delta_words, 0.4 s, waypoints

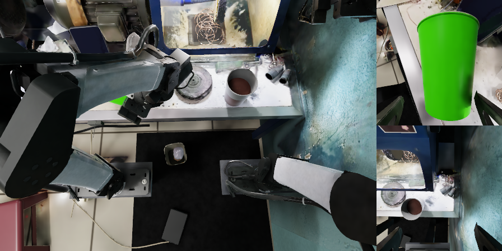R 247 276 283, -1 88 47, 100 -1 4, 90. L -165 542 234, -57 79 20, 36 2 93, 92. Camera 975, 0 96 28, 100 0 0

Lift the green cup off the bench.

R down 1 away 1 tipaway 0 open 1 L left 12 down 11 away 14 tipaway 1
